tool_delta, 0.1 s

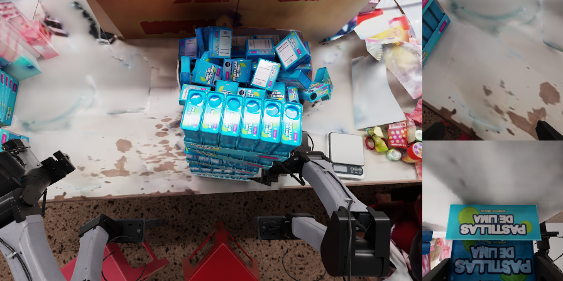R 142 782 153, -73 68 8, -10 1 -100, 81. L -486 637 132, -34 78 53, 84 -1 55, 91. Camera 844, -1 95 31, 100 1 0

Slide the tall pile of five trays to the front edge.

R517498482499508499483 L500500500500500500501
